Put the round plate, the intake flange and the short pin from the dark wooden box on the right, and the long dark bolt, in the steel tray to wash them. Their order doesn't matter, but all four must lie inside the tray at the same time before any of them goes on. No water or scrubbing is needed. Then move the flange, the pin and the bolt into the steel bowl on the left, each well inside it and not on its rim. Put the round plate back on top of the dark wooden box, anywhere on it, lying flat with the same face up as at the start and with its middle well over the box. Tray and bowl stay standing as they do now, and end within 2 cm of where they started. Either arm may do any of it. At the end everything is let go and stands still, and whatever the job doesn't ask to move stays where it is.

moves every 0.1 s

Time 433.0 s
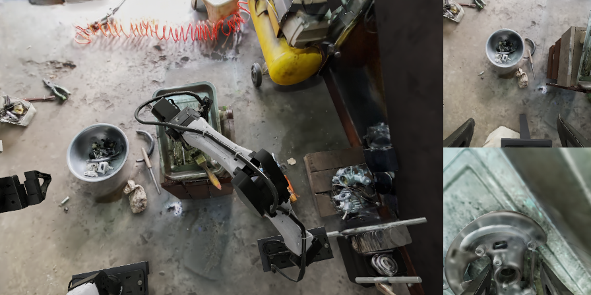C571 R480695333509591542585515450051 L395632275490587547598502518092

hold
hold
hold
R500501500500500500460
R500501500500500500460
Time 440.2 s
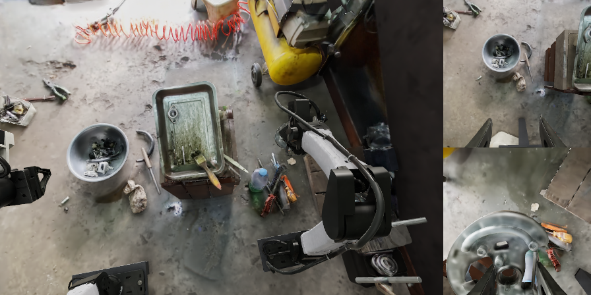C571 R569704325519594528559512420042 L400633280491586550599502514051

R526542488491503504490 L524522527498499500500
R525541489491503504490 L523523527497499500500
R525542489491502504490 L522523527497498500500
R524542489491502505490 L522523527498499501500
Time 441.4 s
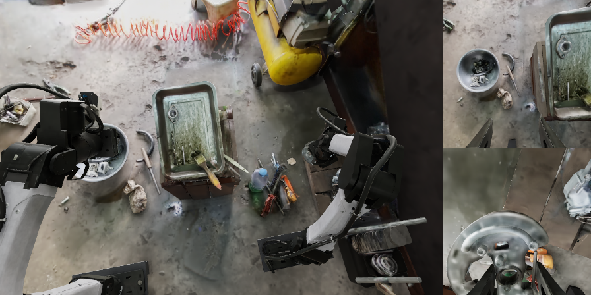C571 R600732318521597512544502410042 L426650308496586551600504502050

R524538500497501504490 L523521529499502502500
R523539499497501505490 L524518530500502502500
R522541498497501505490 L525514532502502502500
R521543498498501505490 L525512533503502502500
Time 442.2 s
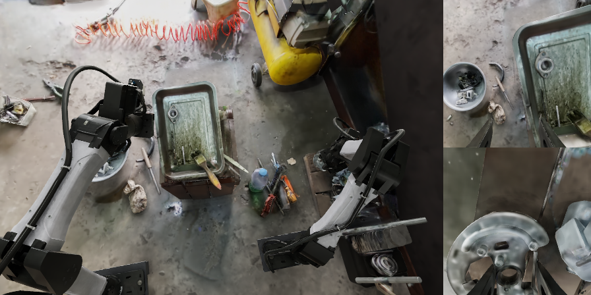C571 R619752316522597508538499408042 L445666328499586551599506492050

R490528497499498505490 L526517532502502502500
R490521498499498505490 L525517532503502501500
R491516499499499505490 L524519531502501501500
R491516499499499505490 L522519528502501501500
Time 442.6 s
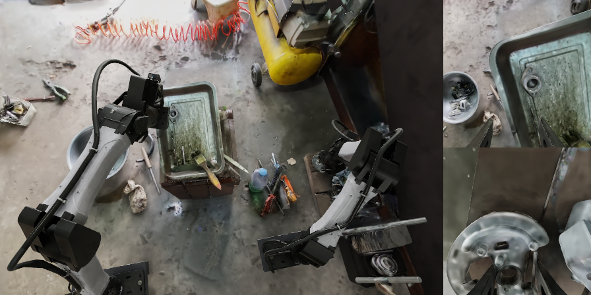C571 R618755315522597508539499408042 L453673337500586551599507488050

R491516499499499505490 L516513521
R491516499499499505490 L513513517
R491513499499499505490 L510510516
R494507500500499503490 L510511516
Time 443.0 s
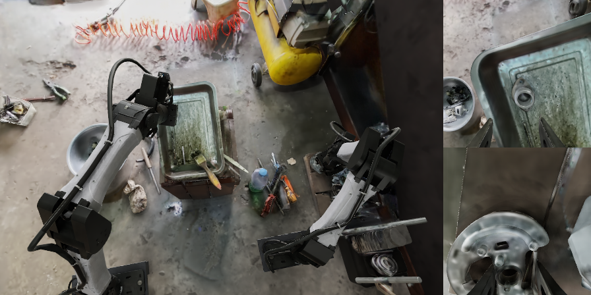C571 R617758315519598507539499408042 L457678341500586551599508487050

R497502502 L509512513
R498500501 L507509511
R499500501500500500514 L505507509
R500500500500500500510 L503507507
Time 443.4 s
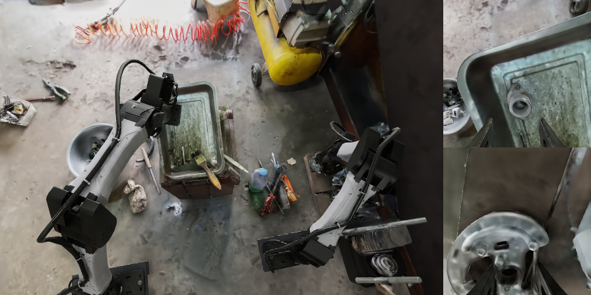C571 R616758315518598508540500408048 L459681343500586552599508487050

R500500500500500500508 L503508506
R499501498 L502512504
R499501498 L501516501
R499501498 L500518499
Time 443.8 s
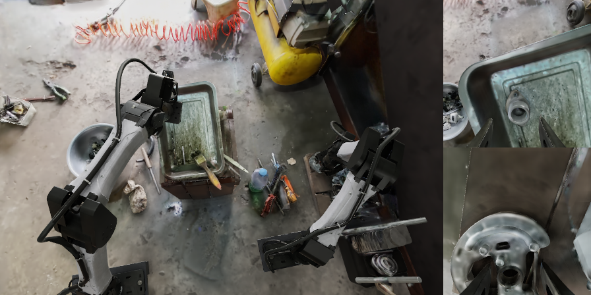C571 R617758316518598508540500408052 L459680345501584555599507487050

R499501498 L500518497497499502500
R499501498 L500516498498499502500
R499501498 L500515498498499502500
R499501498 L500515498498499502500
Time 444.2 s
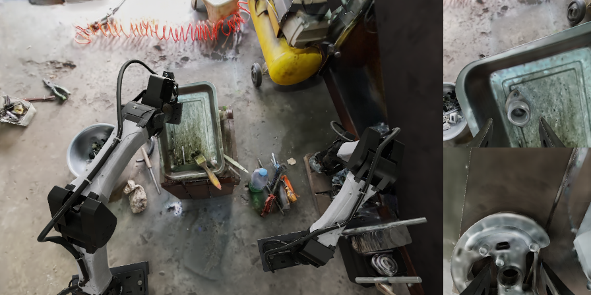C571 R617758316518598508540500408052 L459681345501584554599507487050

R499501498 L500514498498499502500
R499501498 L500512498
R499501498 L499508499
R499501498 L499503500
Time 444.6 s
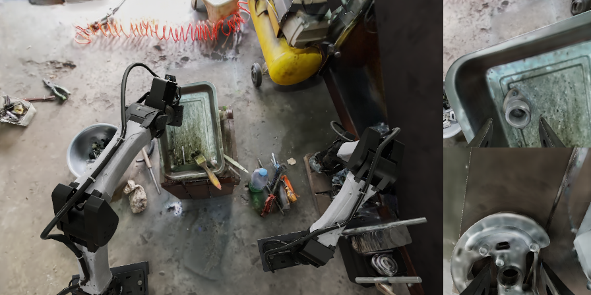C571 R617758316518598508540500408052 L459685345499585553599508487050

R499501498
R499501499
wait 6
R499494499 L501504502
R500487499 L501508505
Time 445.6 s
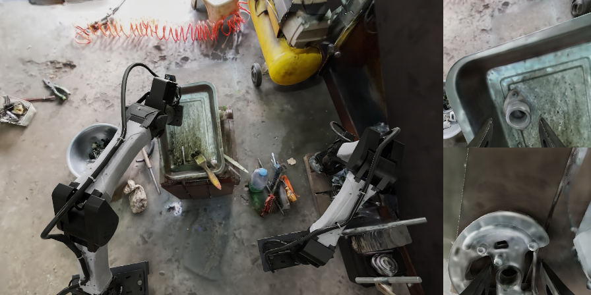C571 R616759315518598508540500408052 L459685345499584554599508488050

R500473499 L501513505
R500458501 L501515505
R503446507503500498500 L501511504
R507443513506500496500 L500508503
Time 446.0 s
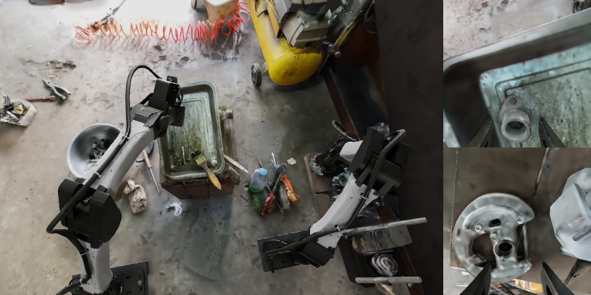C571 R614751311515599503540497408052 L460689347499585553599509488050

R508448513506501496500 L500505503
R506463509505501497500 L500503502
R504469506504501497500 L499502501
R502471504503501498500 L499502501
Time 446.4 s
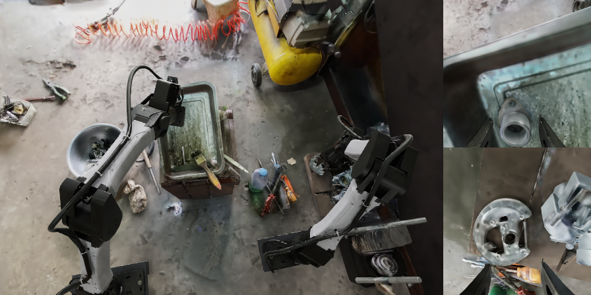C571 R614742311515599505540498408052 L460690347499585553599509488050

R503469506504501498500
R505470509505501497500 L499502501
R505472509505501497500 L500502500
R504474507504501497500 L500502500
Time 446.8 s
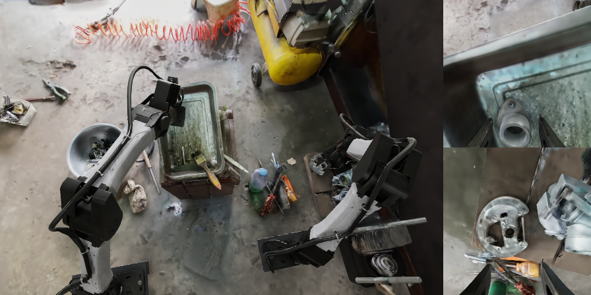C571 R614738311516599505540498408052 L460690347499585553599509488050

R503475506504501497500
R503475507504501497500
R503476507504501497500
R504479508504501497500
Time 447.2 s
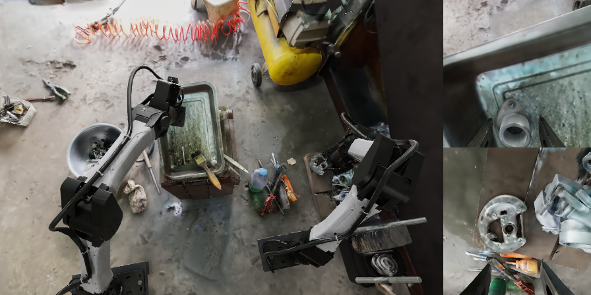C571 R614735311516599505540498408052 L460690347499585553599509488050

R504481508504501497500
R504483507503501498500
R504483508503501498500
R505483509504501497500
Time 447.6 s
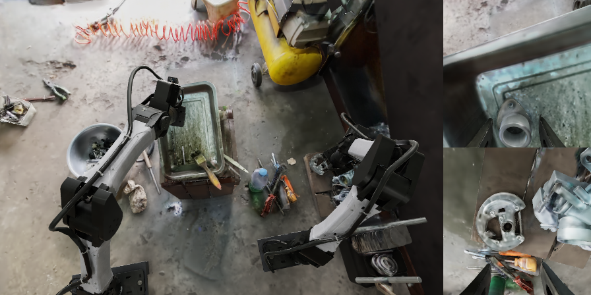C571 R613735310515599504540498408052 L460690347499585553599509488050

R506483511505501497500
R505485509504501497500 L500500500500501500460
R503490506502501498500 L500500500500500500460
R501496503 L501500500499500500468
